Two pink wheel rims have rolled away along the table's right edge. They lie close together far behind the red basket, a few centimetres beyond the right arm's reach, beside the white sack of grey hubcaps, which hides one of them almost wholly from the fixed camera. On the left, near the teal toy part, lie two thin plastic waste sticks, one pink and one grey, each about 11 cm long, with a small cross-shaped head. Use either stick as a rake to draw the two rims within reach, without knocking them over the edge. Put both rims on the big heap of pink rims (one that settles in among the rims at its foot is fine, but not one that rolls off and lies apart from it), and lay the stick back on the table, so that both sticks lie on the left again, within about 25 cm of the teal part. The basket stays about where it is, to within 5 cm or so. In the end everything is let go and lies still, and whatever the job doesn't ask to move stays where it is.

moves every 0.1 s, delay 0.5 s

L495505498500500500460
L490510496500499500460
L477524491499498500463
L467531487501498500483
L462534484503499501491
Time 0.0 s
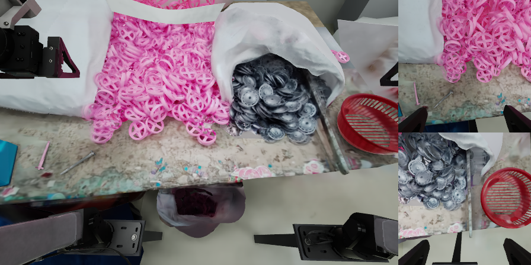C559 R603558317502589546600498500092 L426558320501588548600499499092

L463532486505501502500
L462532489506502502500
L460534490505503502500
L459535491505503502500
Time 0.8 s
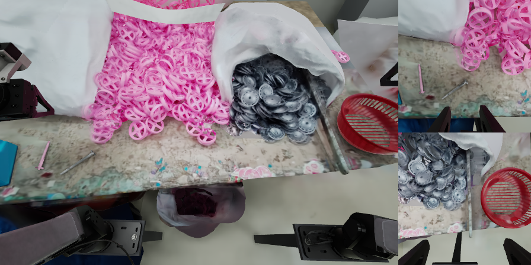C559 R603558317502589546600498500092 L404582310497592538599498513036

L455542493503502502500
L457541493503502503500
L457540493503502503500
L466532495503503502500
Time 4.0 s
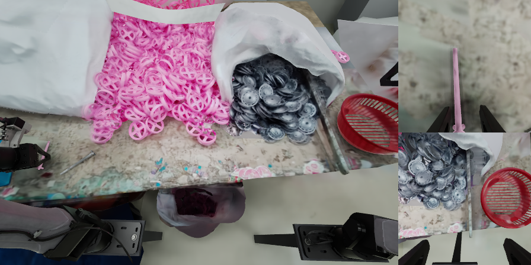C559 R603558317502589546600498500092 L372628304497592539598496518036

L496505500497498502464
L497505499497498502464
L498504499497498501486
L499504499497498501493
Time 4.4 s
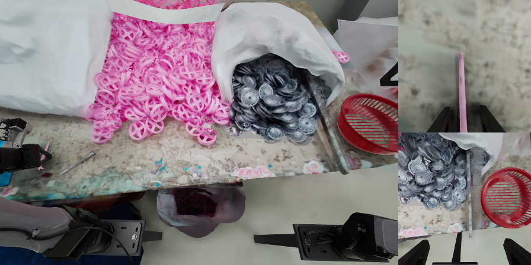C559 R603558317502589546600498500092 L370630305494591541598498519036

L499504499497498501493
L499504499497498501493
L499504499497498501493
L499504498497498501493
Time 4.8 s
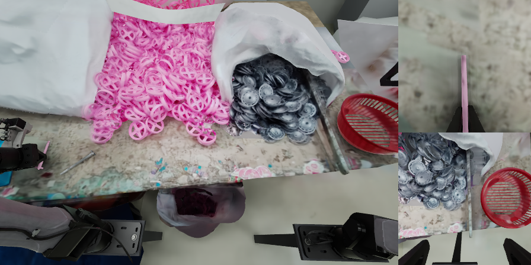C559 R603558317502589546600498500092 L370630305493591541598498519008

L499504497497498501493
L500504497
L500504497
L501504497
L501504497
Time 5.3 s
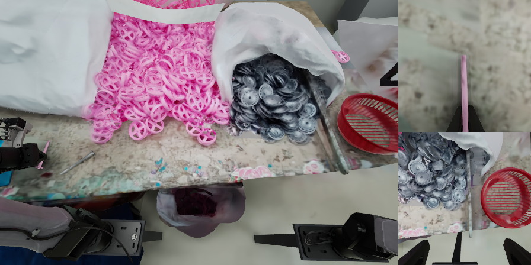C559 R603558317502589546600498500092 L370630306493591541598499520008

L501504496
L501504496
L501504496
L501504496
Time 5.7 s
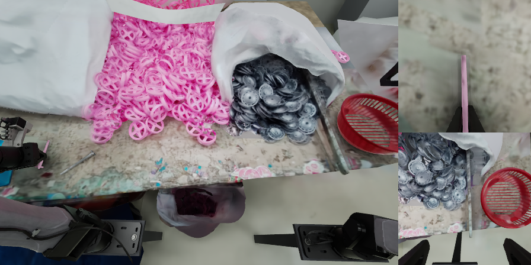C559 R603558317502589546600498500092 L370630306492591541598499521008

L501504496
L501504496
L502497497
L503490497
L508473499498500500493
L511456501
L526445505500506499493
L533436512504510501493
L552436518508516501493
L568441520509522499493
L579444522511525498493
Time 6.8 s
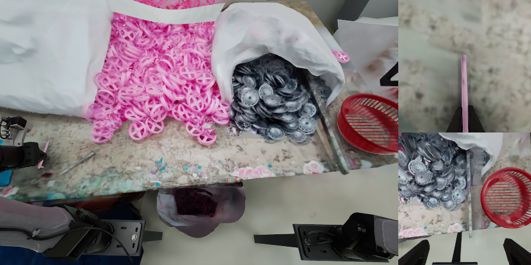C559 R603558317502589546600498500092 L372629305493592537598499521008

L586448521511527496493
R494502502502496502463 L588451519511527495493
R487504504504493503463 L589452517510527494493
R470509509510483507480 L587451517510526493493
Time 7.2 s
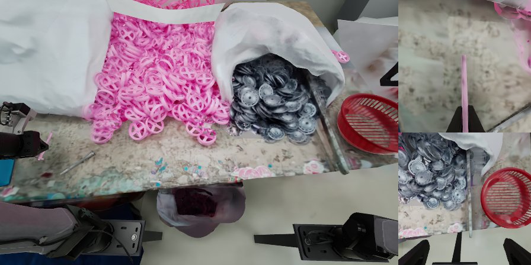C559 R603558317502589546600498500092 L384614310496592540600502507008

R455509513517475511500 L585447518511525493493
R443505516523469514500 L581448520513526492493
R439499521527467515500 L578450519513526491493
R438497524528466516500 L580461517512530488493
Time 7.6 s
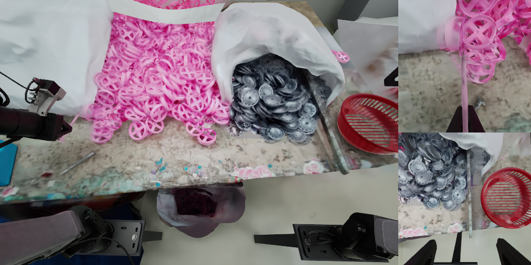C559 R603560317500589545600499501056 L410603318509589545597502477008

R438496525528465516500 L584469518511535486493
R438495524529465516500 L588478519509540484493
R438493522530465517500 L590479523511543482493
R436492521531464518500 L592475526514545481493
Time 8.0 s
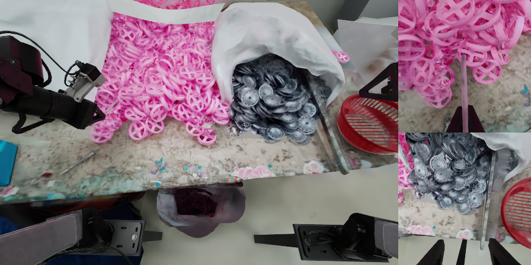C559 R590568319479583551597510524055 L436595324526586544586500449008

R434490520532462519500 L593471526517546479493
R434492520531462519500 L593470525517547478493
R437495519530463518500 L593470523516547477493
R443495516527468516500 L587471519514545478493
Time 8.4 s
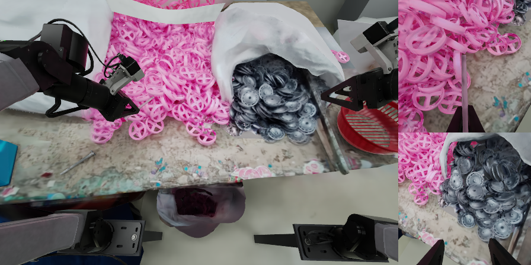C559 R573575325450568553582517555055 L462595328549583529562490422008

R447493514525473515500 L580474511511542479493
R455493511520481511500 L568478499506537481493
R461496509515487508500 L558482492502532483493
R466499508510493506500 L541483487500525486493
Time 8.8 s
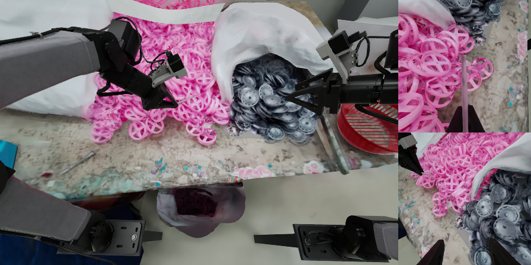C559 R554579330423547544556515582055 L489596337568573508522490403008

R468503508506496505500 L528482485498518488493
R475505507503498504500 L513479485497512490493
R482504508502500502500 L506477488498507491493
R491500506 L503477490498505492493
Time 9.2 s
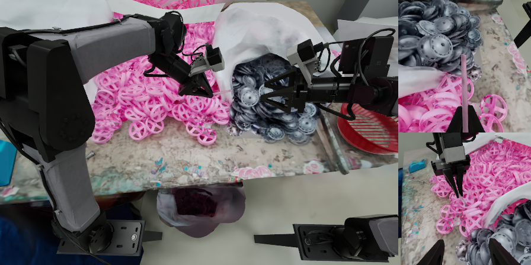C559 R540582335411532533536504593055 L514597344575564487484499401008

R495499504 L503479492498504492493
R497498503 L503479492498504492493
R497499502 L504478493498503492493
R497500501 L503481494498503493493
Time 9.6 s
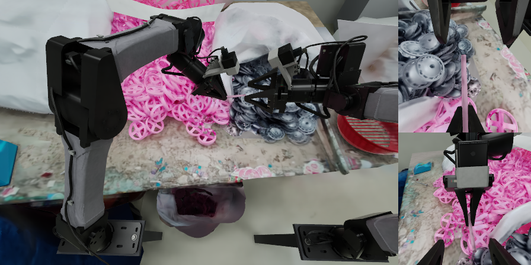C559 R532584336409528530532501595055 L520597342575562477471499404008

R497500501 L502486496498502495493
R498500501 L501491497499501496493
L501497498
hold
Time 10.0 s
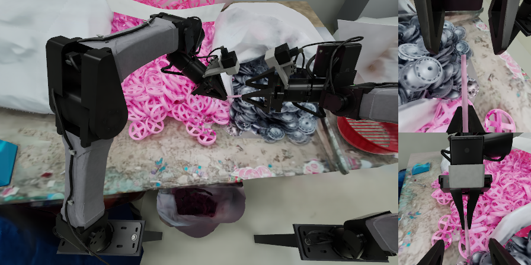C559 R531584337409528531533500595055 L520596341576560476470500405008

hold
L499502500
L499502500
hold
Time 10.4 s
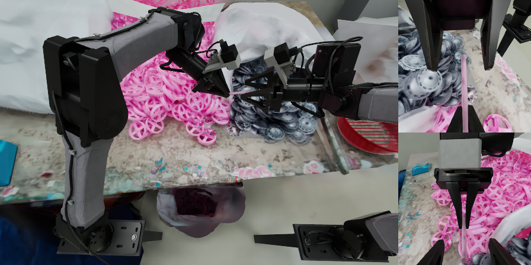C559 R530584337409527531533500594055 L521592340578556473468500405008

hold
hold
L500499502
L500498502
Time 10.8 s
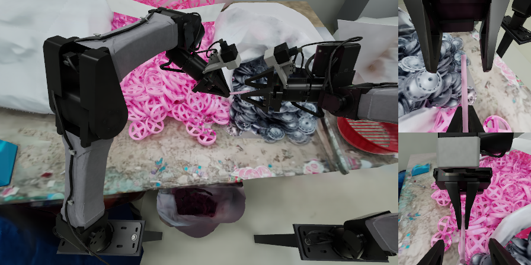C559 R530584338409527531533500594055 L521592340579556473468500405008

L500498502
R500501498500500500470 L501498501
R500501498500500500470 L501498501
R502503496500500500484 L500499501
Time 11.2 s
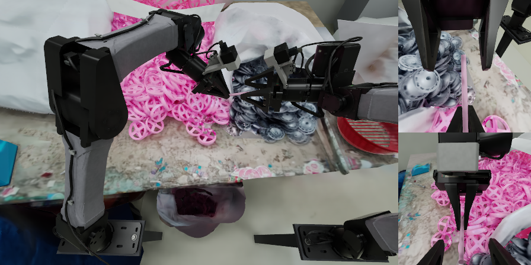C559 R530584338409527531533500594055 L521593339578556472468499405008

R503503494 L500499501
R503502494 L500499501
R503499495 L500498501
R502495497 L499498501
R502493498 L500498501
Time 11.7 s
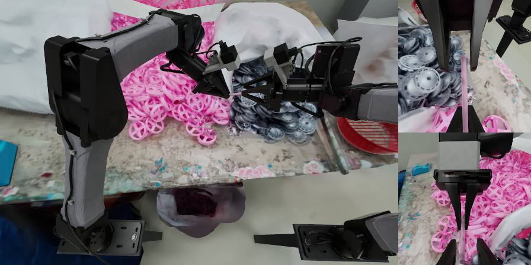C559 R530584337409527531533501595026 L521593339578556473468499405008

R502492498503500501474 L500498500
R502492498503500501474
R502492498503500501491 L500498501
R502492498 L500498501
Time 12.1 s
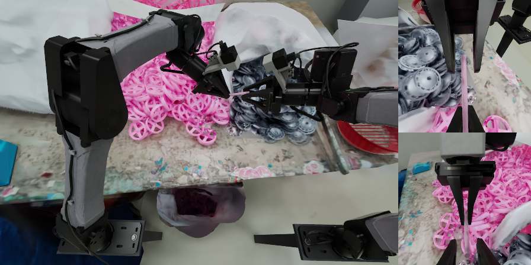C559 R531587336409529531533503594026 L521593339578556473468499405008

R502493498
R501493498 L500498501
R500493498 L500498501501500500517
R500493499 L499498501501500500517
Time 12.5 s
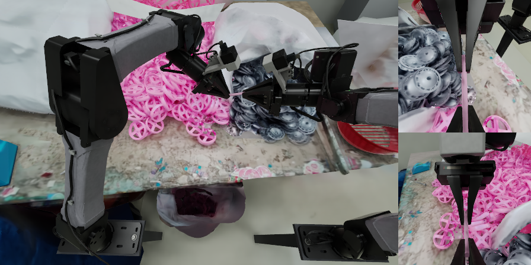C559 R531587336409528531533502594005 L521593339578556473468499405008

R500494499 L499498501501500500513
L499498501
R499502500 L499498501
R499503501 L499498501
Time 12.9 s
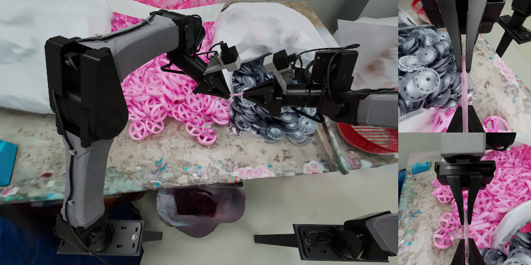C559 R531587336409528532533502594005 L522593339578556472467499406010

R504500499 L499498501501500500540
R509498498 L499498501501500500540
R520492494 L499499501500500500523
R529486490
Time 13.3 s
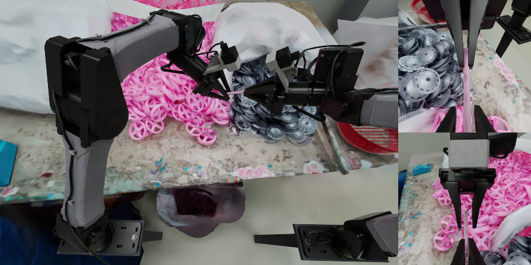C559 R531584335409526531532500595005 L522593339578556472467499406023

R541481489498503499496
R548480488497506500496
R561481494496513500496 L499502499
R570481498496519500496 L500502498
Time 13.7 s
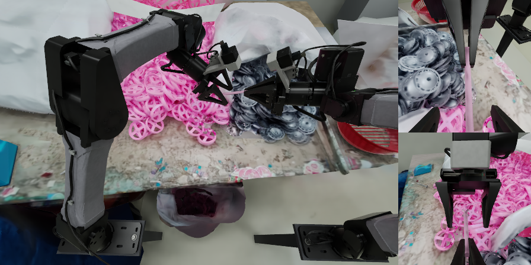C559 R533583335409526531532500595005 L522592339578556473467500406064

R576481501496523501496 L500502498
R578482503495525501496 L500502498
R575483504495525502496 L500502498
R572481505496524502496 L500501498
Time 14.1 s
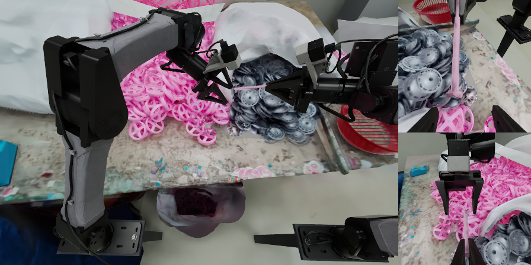C559 R549576334412525540541497591005 L522592340579556473468501405065

R572484508497524502496 L500501499
R575487513497524503496
R576497522497523503496
R578508533496522504496
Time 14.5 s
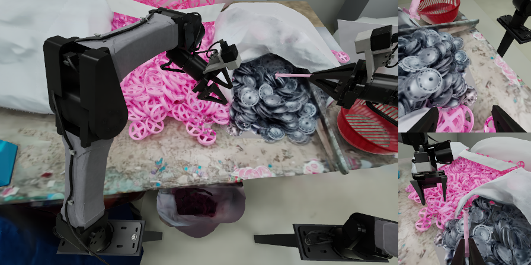C559 R579569336430524567569497573005 L521592340579556473468500405065

R580516541496522504496 L500502500
R584516544498523502496 L500502500
R584511543500523500496 L500502500
R583509543501523499496 L500502500
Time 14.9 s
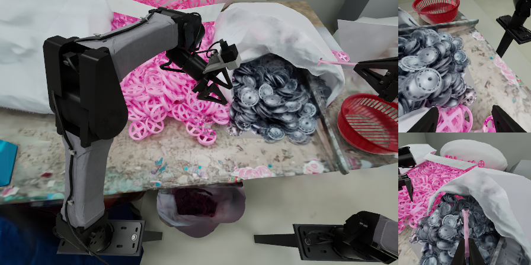C559 R600564339447523581583496555005 L521592340578556473468500405065

R584510543501523499496 L501502500
R587512544501524499496
R582518549501523500496
R575522553502521500496
